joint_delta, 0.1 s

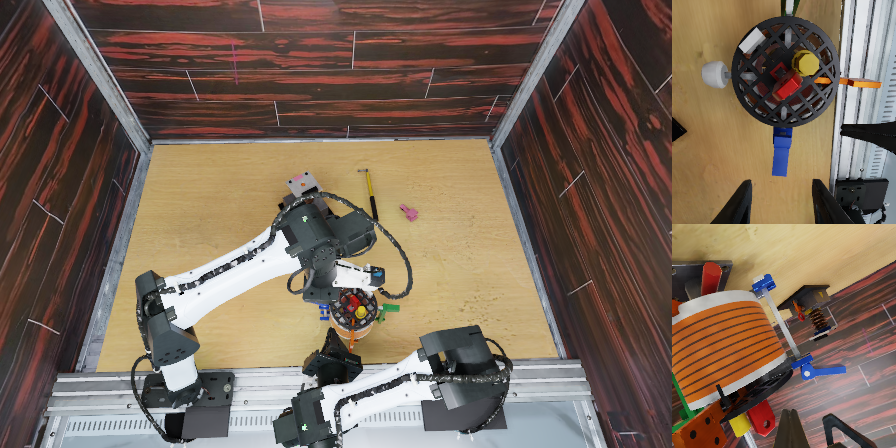R joints 104 106 72 -82 62 -31, 82 -16 153, 90 0 -43, 21 87 44, 0. L joints -63 105 110 -90 3 31, 152 -8 219, -2 -9 -100, -100 6 1, 43. Camera -108 -8 936, 50 -3 -86, -3 -100 1

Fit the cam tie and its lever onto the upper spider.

L494515485486479494501
